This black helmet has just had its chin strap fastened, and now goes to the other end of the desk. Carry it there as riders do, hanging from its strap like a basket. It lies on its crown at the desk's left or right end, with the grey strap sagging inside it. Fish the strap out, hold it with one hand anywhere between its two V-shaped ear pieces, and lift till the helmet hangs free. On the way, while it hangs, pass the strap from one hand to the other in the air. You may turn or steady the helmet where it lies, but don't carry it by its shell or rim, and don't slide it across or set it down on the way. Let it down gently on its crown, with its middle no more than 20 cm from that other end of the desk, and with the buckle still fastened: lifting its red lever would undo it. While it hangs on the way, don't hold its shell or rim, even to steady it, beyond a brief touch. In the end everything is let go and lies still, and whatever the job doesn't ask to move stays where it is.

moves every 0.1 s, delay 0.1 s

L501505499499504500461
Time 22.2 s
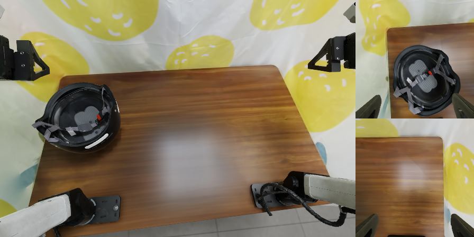C565 R595574321496590543600502506094 L420571312498587549600501502094

L501510499498509501461
L504522497495520502479
L506531496494529503500
L507539495493539503500
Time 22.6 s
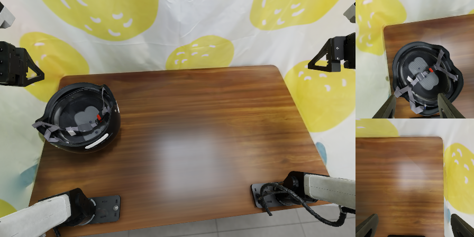C565 R595574321496590543600502506094 L421577310502590543599502489056

L509543496493546503500
L510545497493551503500
L510548497493553503500
L510545496494550503500
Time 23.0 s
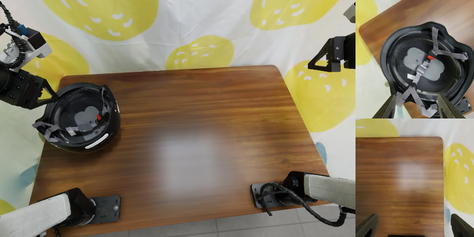C565 R595574321496590543600502506094 L423592308515595528585502448056

L509540495495547502500
L508530496497538501500
L507522497497530500500
L507513497498519499500
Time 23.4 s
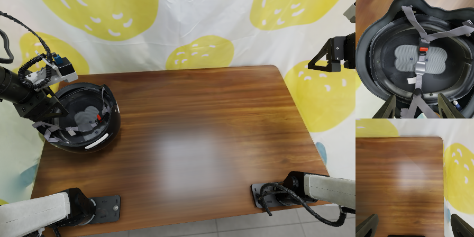C565 R595574321496590543600502506094 L424603307519597516560501420056

L506507497499512498500
L506504496499507498500
L506504495498505498500
L506504495497503497500
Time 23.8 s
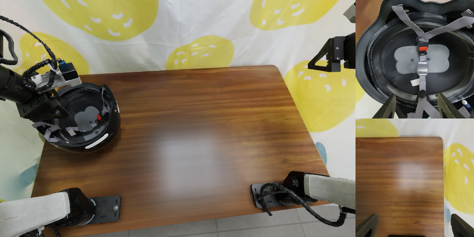C565 R595574321496590543600502506094 L423604308519597516554503416056

L506503495497503497500
L506503496498502497500
L506502495498501497500
L505501496498501497500
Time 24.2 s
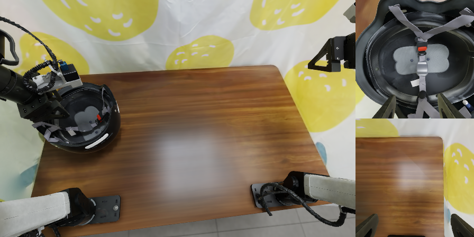C565 R595574321496590543600502506094 L424605307520597515552502415056

L504500497
L503500497
L502499497
L501499497
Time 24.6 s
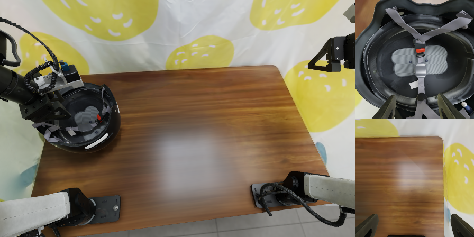C565 R595574321496590543600502506094 L425605307522596514551501414056

L501499497
hold
hold
hold
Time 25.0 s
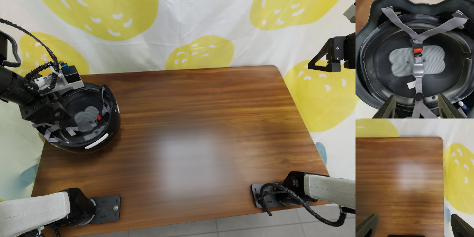C565 R595574321496590543600502506094 L425605306523597513551499414056

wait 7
L500507500
L501514500
L503527499501498501500
L504536500502498501500
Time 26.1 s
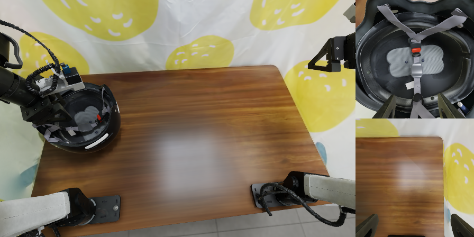C565 R595574321496590543600502506094 L426608305524597510551496414056

L502539504504498502500
L500537508507497503500
L498536511508497504500
L497535512509497504500
